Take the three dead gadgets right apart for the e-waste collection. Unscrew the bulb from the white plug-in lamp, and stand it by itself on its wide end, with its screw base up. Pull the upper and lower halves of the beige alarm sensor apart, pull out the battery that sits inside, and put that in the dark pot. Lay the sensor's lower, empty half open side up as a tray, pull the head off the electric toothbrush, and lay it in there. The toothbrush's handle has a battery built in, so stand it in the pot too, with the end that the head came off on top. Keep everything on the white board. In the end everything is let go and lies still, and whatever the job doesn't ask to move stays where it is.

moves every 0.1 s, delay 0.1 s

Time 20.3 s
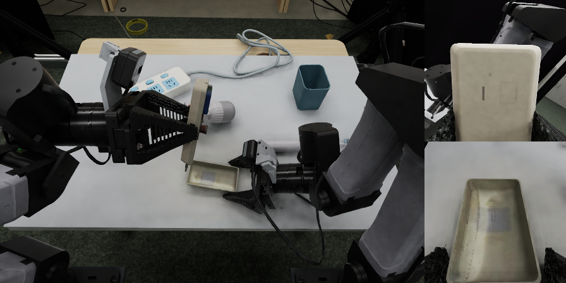C556 R506638321408536517518499598076 L494576308600496497496447415056

L500498499503498499490
hold
hold
hold
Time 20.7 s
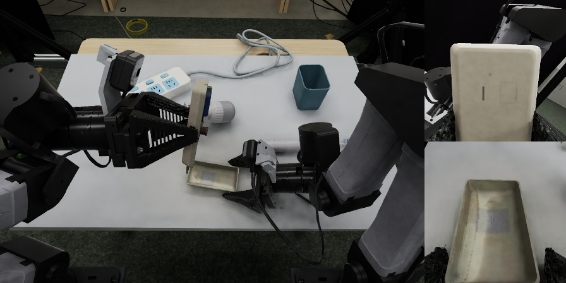C556 R506638321408536518518498598076 L494575307600494499496450414056

L500502501
L500502501
hold
hold
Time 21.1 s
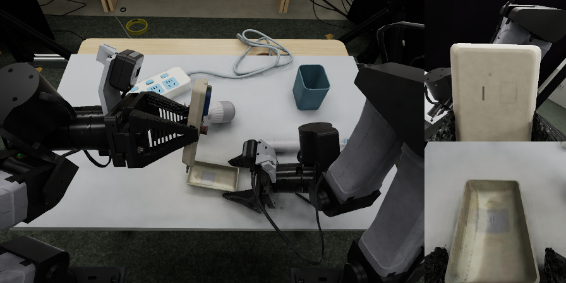C556 R506638321408536518518499598076 L494575307600494499496450414056

hold
hold
hold
hold
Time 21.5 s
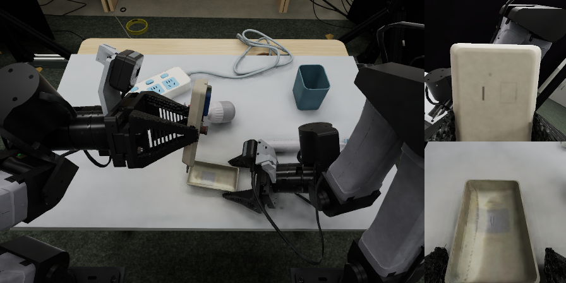C556 R506638321408536518518499598076 L494575307600494499496450413056

hold
hold
hold
hold
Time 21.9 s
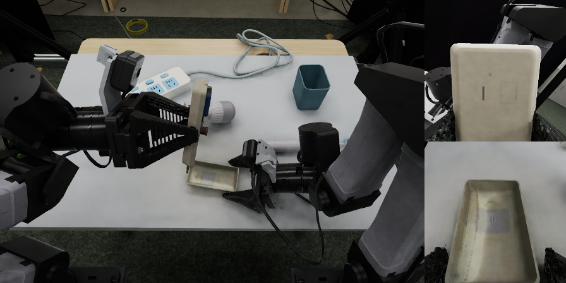C556 R506638321408536518518499598076 L494575307600495499497450414056

hold
R513493498
R526487495
R530474493498500502500
R527465488496499504500
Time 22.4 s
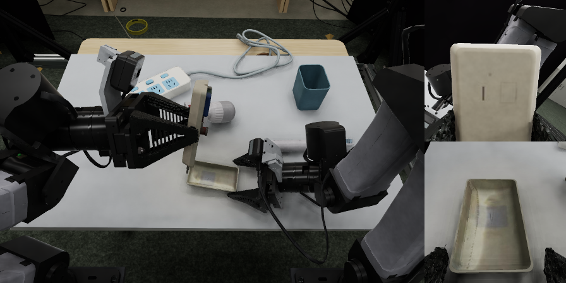C556 R510635322408535519520498598076 L494575307600495499497450414056

R512452477487496509500
R501441470480495514500
R494431467476495518500
R493426468473497520500
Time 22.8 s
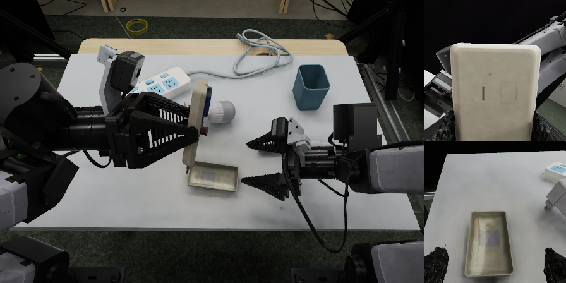C556 R514617320405527517518499598076 L494575307600495499497450414056

R493429472471498520500
R493432477472498519500
R492437483474498517500
R491441488477498515500
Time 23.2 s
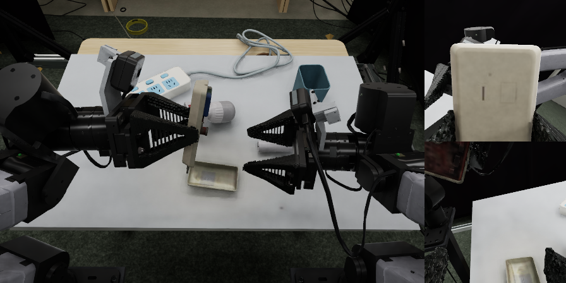C556 R512595313401511512514521597076 L494575307600495499497449414056

R489442492479498514488
R487440497481499515488
R486446499486501513494
R486452503490504512500
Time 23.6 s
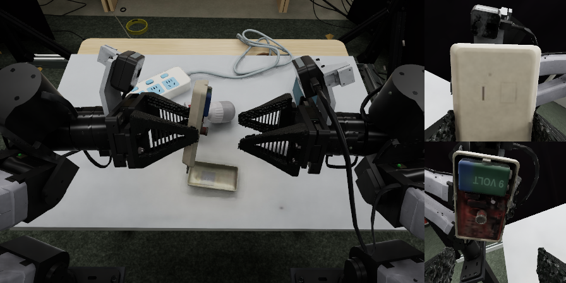C556 R507578309400499504503540592065 L494575307600495499497449414056

R484465509494507508500
R482472513498508506500
R489481515500509505500
R496490517499510503500
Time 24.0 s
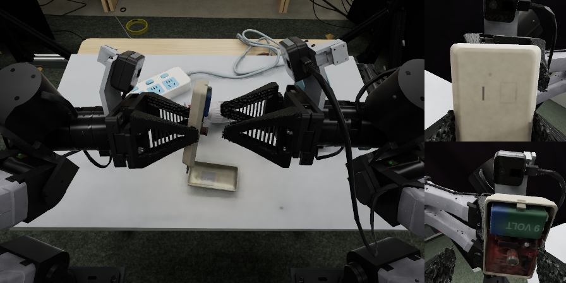C556 R501569306400493500496545589065 L494575307600495499497449414056

R501493516499510502500
R501493513500509502500
R501492512500508502500
R502492511500508502500
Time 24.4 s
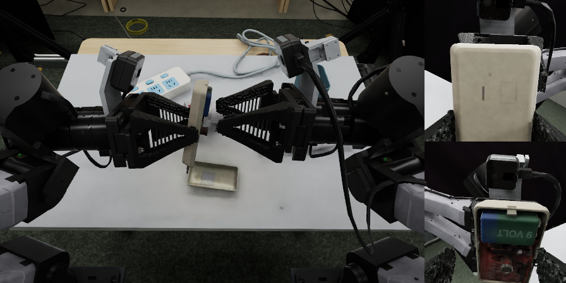C556 R500570309400492503499548588065 L494575307600495499497449414056

R501493509501506502500
R501494506501505501500
R501495503501503501500
R501497501
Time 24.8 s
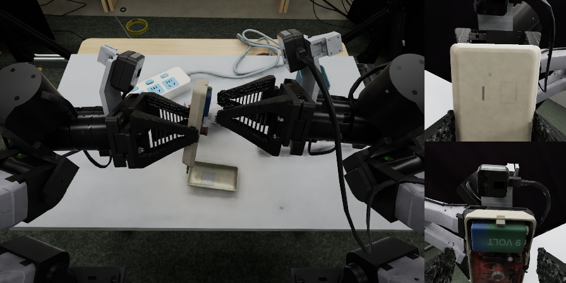C556 R501568311401491509503549587065 L494575307600495499497449414056

hold
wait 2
R497500500500500501500
R494501501500501502500
R495501501
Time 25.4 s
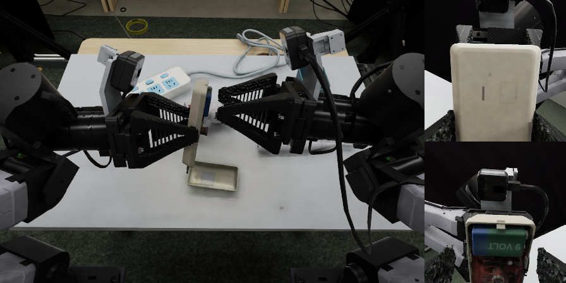C556 R500568311401490509504548588065 L494575307600495499497449414056

R494501502499502503500
R493502503499503503500
R494503502499502503500
R497505502
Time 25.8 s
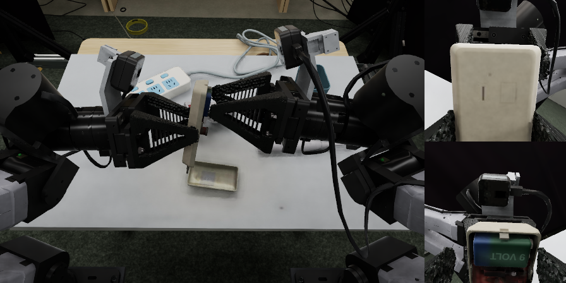C556 R498567311401488510503548588065 L494575307600495499497449414056

R500506502
R500507500
R500508500
R500508499
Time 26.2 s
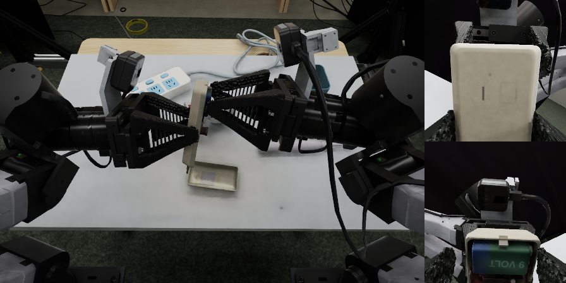C556 R498566312402487512504548588065 L494575307600495499497449414056

R500508499
R500505499
R499503500
R499501499500500500482
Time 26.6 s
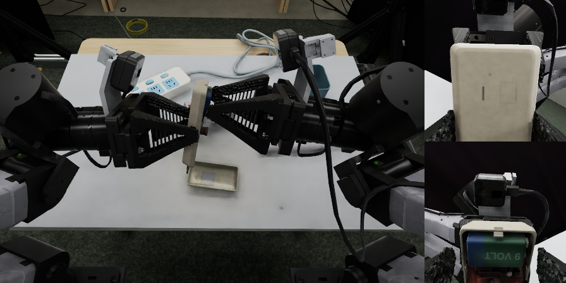C556 R498568312402487512504549587065 L494575307600495499497449414056

R500500499500500500482
R500500500500500500490
hold
hold
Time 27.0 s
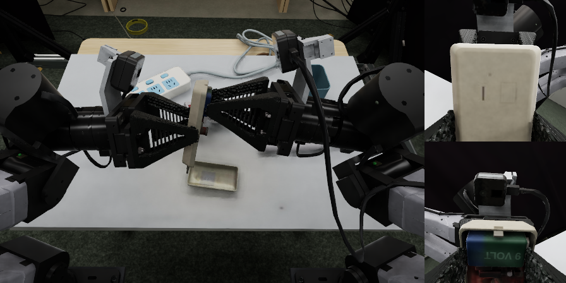C556 R498568312402487512504549587047 L494575307600495499497449414056

hold
hold
R498500500
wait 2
R499500501500501499460
R499500501500500499460
R499500500500500499460
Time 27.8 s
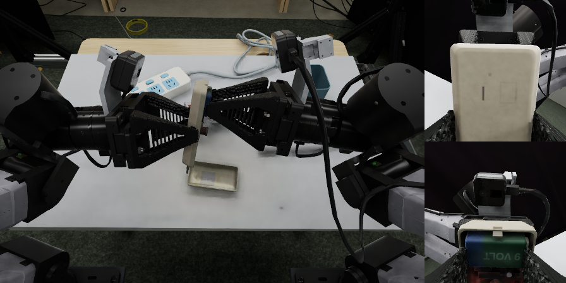C556 R497568312402487512504549587044 L494575307600495499496450414056

R500500500500500499460
R500500500500500499460
hold
hold
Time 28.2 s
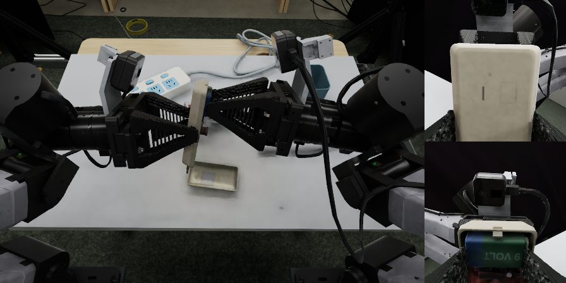C556 R497568312402487512504549587043 L495575307600495499496449414056

hold
hold
hold
hold
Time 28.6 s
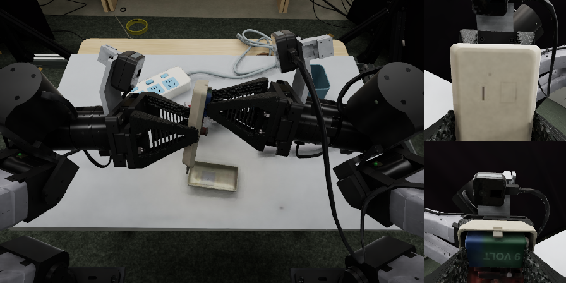C556 R497568312402487513505549587043 L495575307600495499496449414056

R502500500
R505500499
R513501499 L494500500
R521502497 L488501500
R532506501501504500490 L483506500500496500490
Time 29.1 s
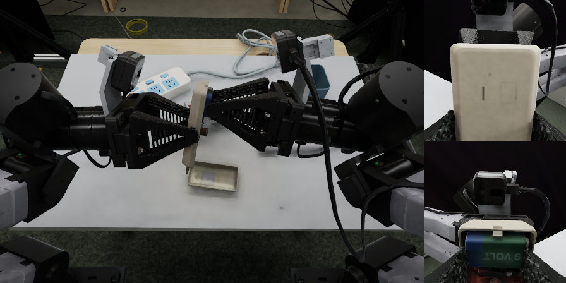C556 R499568312401488512504549587043 L494575307600495498496449414056

R539509503502508500490 L481511500501492501490
R539515514505519496490 L481526497502486506490
R539520527508529491490 L480540500501479511490
R540528541508536480490 L477557505500474519490
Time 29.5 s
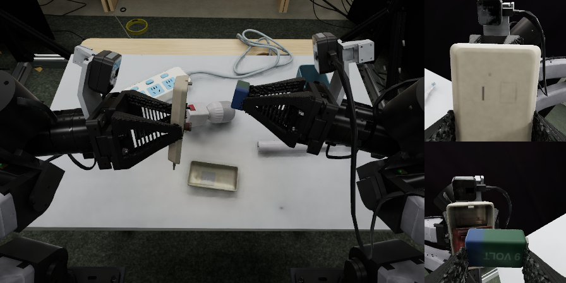C556 R512570317405490530523544587043 L488575307599495511508457410056

R544539557504541472490 L476571512497470526490
R549543565501538461490 L472585517494473538490
R552546567499534453490 L469592517492477548490
R554549564495523445490 L465589512494488557490
